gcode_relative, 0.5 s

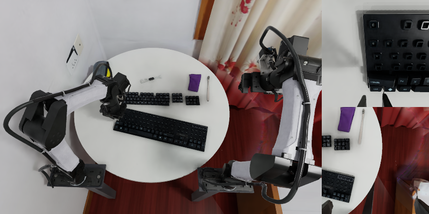R 272 -354 310, 45 2 -90, 1 -100 -2, 92. L 256 179 65, -1 2 -100, -20 -98 -1, 16. Camera -149 -24 869, 51 0 -86, 3 -100 2

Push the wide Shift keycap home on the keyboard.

T2 G91 G1 X-0.9 Y-1.2 Z-1.6 A0.0 B0.0 C0.0 S16.4
